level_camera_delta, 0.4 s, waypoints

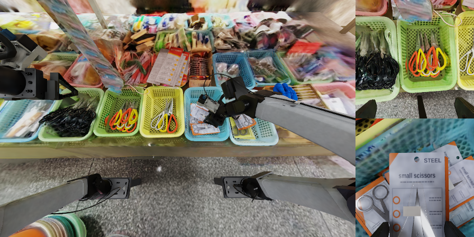R 150 471 257, -37 89 27, 50 -5 86, 63. L -365 247 220, 2 88 47, 100 -2 -1, 92. Camera 575, -1 89 46, 100 1 0

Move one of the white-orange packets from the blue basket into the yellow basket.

R457444500499486500493 L500500500500500500500
